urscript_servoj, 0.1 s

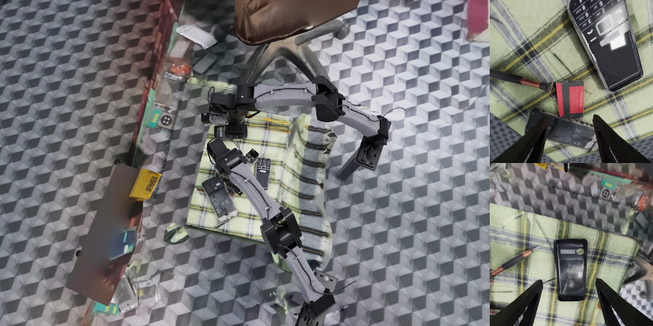R joints 19 142 130 -64 -1 -6, 505 -131 48, 20 9 -98, 42 -91 0, 79. L joints -32 144 133 -79 4 74, 405 44 45, -4 -5 -100, -96 29 3, 65. Camera 249 327 1296, 12 -27 -95, -92 -40 0
servoj([0.3359, 2.4768, 2.2617, -1.1235, -0.0108, -0.1064]) # right
rq_move(36) # right
servoj([-0.5573, 2.5058, 2.3287, -1.3860, 0.0769, 1.2963]) # left
rq_move(76) # left

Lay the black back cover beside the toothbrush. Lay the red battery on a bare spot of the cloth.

servoj([0.3339, 2.4711, 2.2488, -1.1058, -0.0140, -0.1007]) # right
rq_move(40) # right
rq_move(78) # left
